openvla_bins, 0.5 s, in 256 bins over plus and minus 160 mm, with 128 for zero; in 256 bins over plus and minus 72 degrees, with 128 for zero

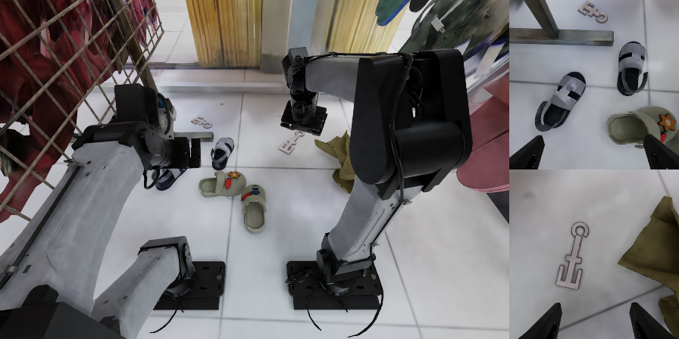R 143 -118 655, 20 26 94, 91 30 -28, 64. L -190 -34 552, -1 1 100, 100 -3 1, 95. Camera 561, -1 -61 -79

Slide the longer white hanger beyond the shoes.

116 135 167 127 135 137 172 128 128 129 128 129 128 255
